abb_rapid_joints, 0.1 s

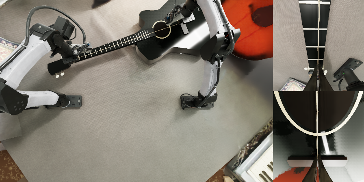R joints 16 140 137 -87 0 -95, 452 -267 104, 1 2 -100, 93 37 2, 1. L joints -22 86 64 -69 1 48, 230 309 112, -1 0 -100, -93 -36 1, 1. Camera -3 9 825, 8 -4 -100, 1 -100 4
T_ROB_R: MoveAbsJ [16.1,139.7,137.2,-87.0,-0.1,-95.2], vmax, fine, tool0;
T_ROB_R: g_MoveTo 0.7;
T_ROB_L: MoveAbsJ [-21.7,85.5,63.9,-69.2,0.5,47.8], vmax, fine, tool0;
T_ROB_L: g_MoveTo 0.7;

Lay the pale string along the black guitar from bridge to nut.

T_ROB_R: MoveAbsJ [16.2,139.4,137.1,-87.0,0.2,-95.1], vmax, fine, tool0;
T_ROB_R: g_MoveTo 15.7;
T_ROB_L: MoveAbsJ [-21.9,85.9,64.2,-69.5,0.3,47.6], vmax, fine, tool0;
T_ROB_L: g_MoveTo 15.7;
